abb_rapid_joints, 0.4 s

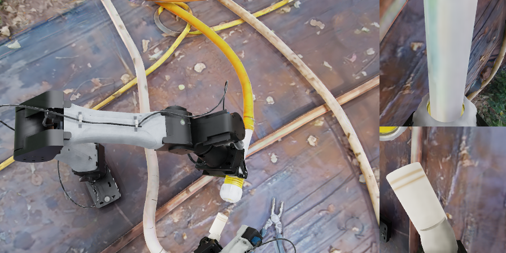R joints 0 62 44 -65 -30 -10, 178 -111 127, 11 50 -86, 23 -85 -47, 25. L joints -22 83 54 -26 22 -77, 311 4 132, 35 -55 -76, 62 -47 62, 46. Camera 150 -75 1003, 13 25 -96, 89 -45 0
T_ROB_R: MoveAbsJ [0.0,62.4,44.5,-64.6,-30.0,-9.7], vmax, fine, tool0;
T_ROB_R: g_MoveTo 25.2;
T_ROB_L: MoveAbsJ [-21.6,83.1,53.5,-26.2,22.3,-76.9], vmax, fine, tool0;
T_ROB_L: g_MoveTo 46.4;

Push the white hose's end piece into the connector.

T_ROB_R: MoveAbsJ [-0.4,62.1,45.7,-64.6,-33.9,-7.8], vmax, fine, tool0;
T_ROB_R: g_MoveTo 0.0;
T_ROB_L: g_MoveTo 0.4;
